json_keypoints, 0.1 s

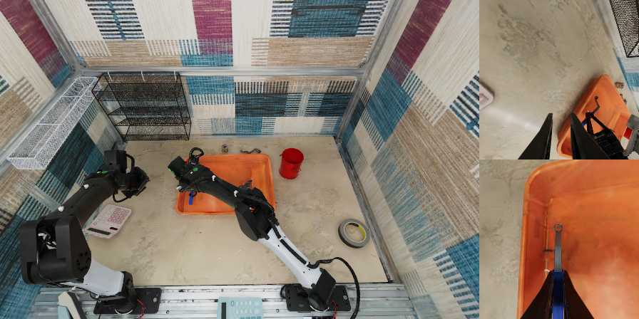R 424 145 43, 49 19 -85, 2 -98 -20, 15. L 385 315 120, 53 -11 -84, 59 -67 45, 27. Camera -109 -63 869, 63 0 -78, -1 -100 -1
{"right": {"points": [365.9, 122.6, 145.7, 424.0, 162.2, 46.8, 424.6, 127.7, 39.7]}, "left": {"points": [322.2, 328.4, 220.9, 399.1, 299.6, 130.3, 371.6, 331.2, 109.1]}}

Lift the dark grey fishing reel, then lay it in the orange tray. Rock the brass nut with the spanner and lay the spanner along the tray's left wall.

{"right": {"points": [363.7, 125.6, 134.2, 422.1, 154.4, 32.9, 422.2, 134.7, 29.4]}, "left": {"points": [316.1, 328.7, 218.5, 389.8, 299.8, 125.3, 361.2, 331.7, 104.9]}}
